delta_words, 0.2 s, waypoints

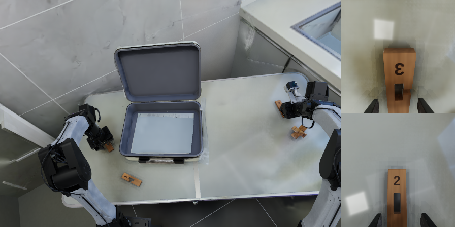R 412 838 483, -8 83 55, 99 -1 16, 45. L -425 839 353, 1 100 -3, 81 1 59, 45. Camera 874, -12 85 51, 99 14 0

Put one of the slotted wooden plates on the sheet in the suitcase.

R left 3 down 20 near 2 tipaway 0 open 1 L left 1 down 3 away 1 tipaway 2 cw 1 open 1
